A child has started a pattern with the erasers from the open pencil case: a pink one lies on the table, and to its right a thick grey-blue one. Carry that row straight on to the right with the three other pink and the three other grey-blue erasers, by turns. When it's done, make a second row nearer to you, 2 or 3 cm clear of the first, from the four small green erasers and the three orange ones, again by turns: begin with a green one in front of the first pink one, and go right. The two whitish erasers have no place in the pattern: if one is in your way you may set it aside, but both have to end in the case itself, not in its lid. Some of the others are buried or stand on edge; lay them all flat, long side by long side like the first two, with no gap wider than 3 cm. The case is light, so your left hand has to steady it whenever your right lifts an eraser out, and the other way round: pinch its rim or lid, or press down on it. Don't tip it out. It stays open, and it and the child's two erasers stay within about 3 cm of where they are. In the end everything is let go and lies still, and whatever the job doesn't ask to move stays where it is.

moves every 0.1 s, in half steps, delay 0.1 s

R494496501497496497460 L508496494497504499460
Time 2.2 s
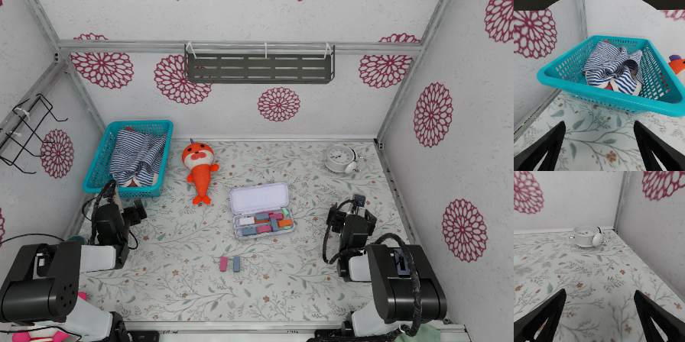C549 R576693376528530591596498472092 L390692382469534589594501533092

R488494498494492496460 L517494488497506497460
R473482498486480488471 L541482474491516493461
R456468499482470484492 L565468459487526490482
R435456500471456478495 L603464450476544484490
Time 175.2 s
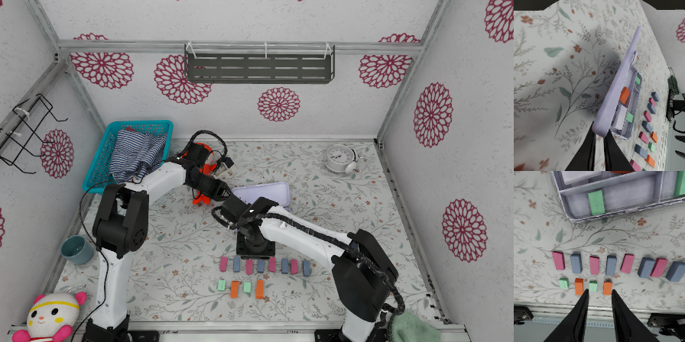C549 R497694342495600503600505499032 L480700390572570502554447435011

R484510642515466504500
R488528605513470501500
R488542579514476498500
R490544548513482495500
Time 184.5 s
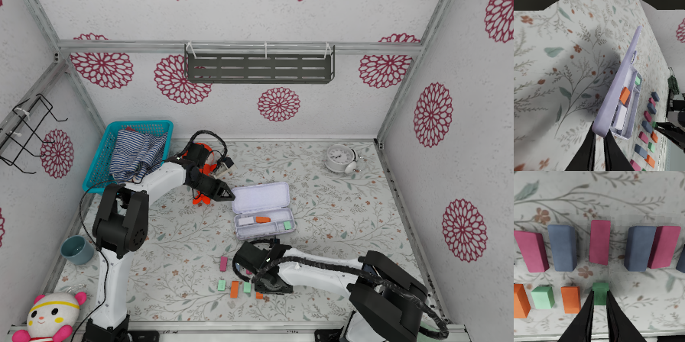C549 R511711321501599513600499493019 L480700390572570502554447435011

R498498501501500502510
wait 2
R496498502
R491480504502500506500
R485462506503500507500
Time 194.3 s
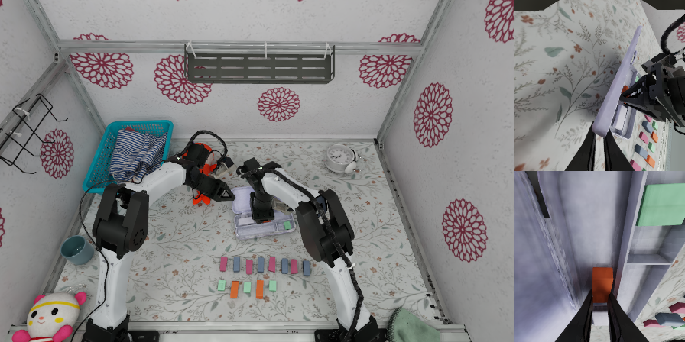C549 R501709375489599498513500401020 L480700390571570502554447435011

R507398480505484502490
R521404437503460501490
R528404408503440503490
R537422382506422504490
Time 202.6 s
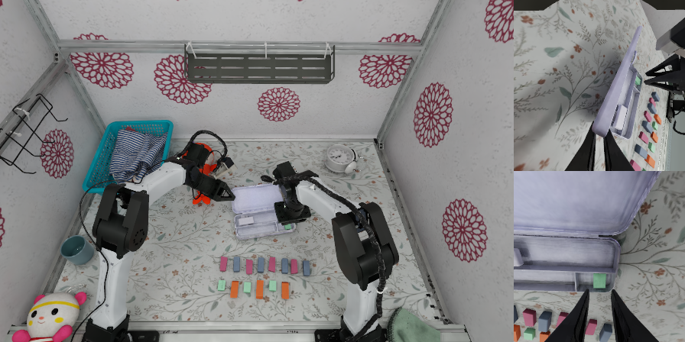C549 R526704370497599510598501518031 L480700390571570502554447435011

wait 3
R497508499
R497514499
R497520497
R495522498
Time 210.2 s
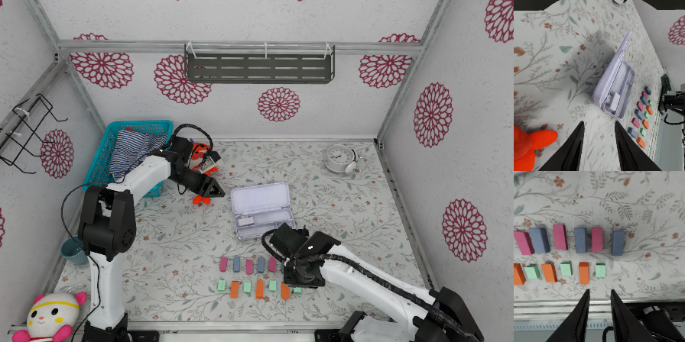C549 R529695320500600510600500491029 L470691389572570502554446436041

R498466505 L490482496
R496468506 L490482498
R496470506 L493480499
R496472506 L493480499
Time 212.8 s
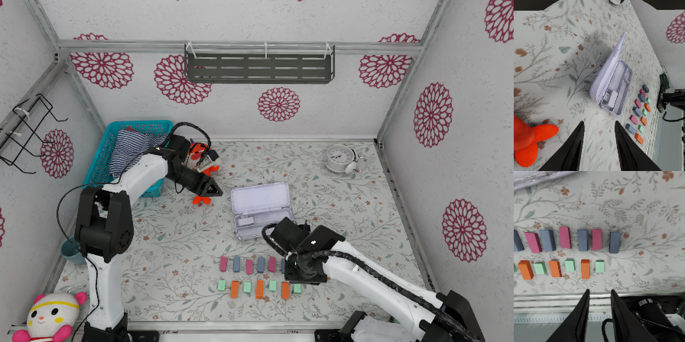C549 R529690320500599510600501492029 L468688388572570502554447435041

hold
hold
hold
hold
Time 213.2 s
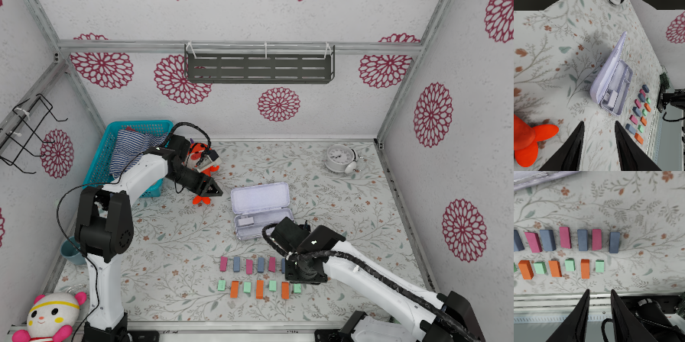C549 R529690320500599511600501492029 L468688388572570502554447435041

hold
hold
hold
hold
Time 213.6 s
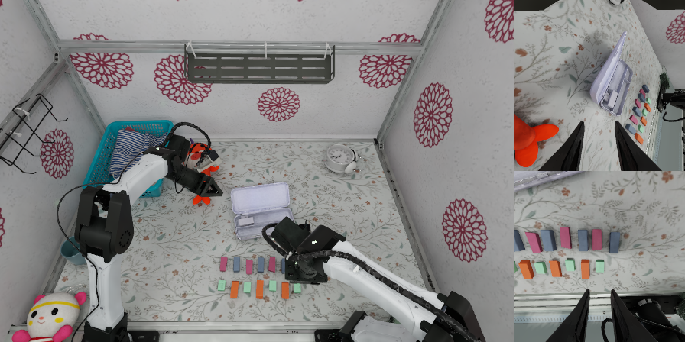C549 R529690320500599511600501492029 L468688388572570502554447435041

hold
hold
hold
hold
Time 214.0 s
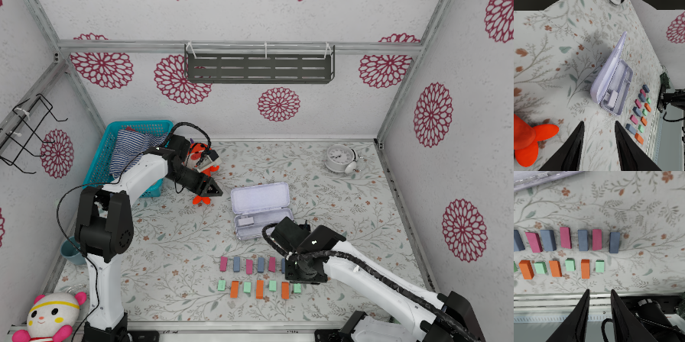C549 R529690320500599511600501492029 L468688388572570502554447435041

done
